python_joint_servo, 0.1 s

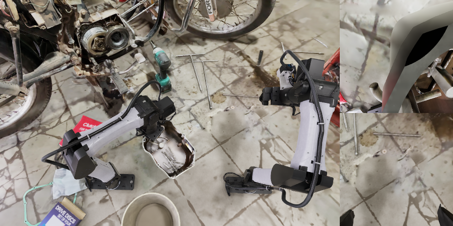R joints -13 76 99 -84 -6 -10, 274 -353 318, 49 0 -87, -1 -100 -1, 92. L joints -50 85 78 -84 -8 -16, 172 139 180, 11 9 -99, -56 -82 -14, 5. Camera -160 38 960, 49 2 -87, 3 -100 0
right.servo_j([-0.226, 1.334, 1.727, -1.471, -0.101, -0.182])
right.gripper.move(0.092)
left.servo_j([-0.880, 1.479, 1.364, -1.471, -0.134, -0.278])
left.gripper.move(0.005)

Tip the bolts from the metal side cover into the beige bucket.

left.servo_j([-0.954, 1.574, 1.518, -1.517, -0.288, -0.125])
left.gripper.move(0.000)
